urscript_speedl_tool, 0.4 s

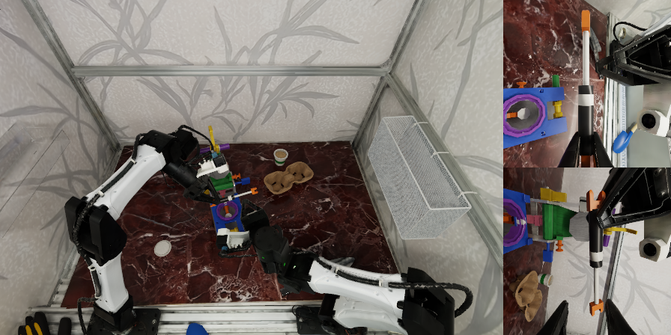R -13 642 375, -35 14 92, -16 -98 9, 38. L -107 643 400, 71 64 -31, 11 -53 -84, 13. Camera 892, 0 78 63, 100 0 0

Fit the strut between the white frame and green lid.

speedl(in_tool([0.011, 0.000, 0.011, -0.03, 0.02, -0.07]), a=5) # right
rq_move(151) # right
speedl(in_tool([0.044, -0.001, 0.006, -0.02, 0.16, -0.35]), a=5) # left
rq_move(255) # left
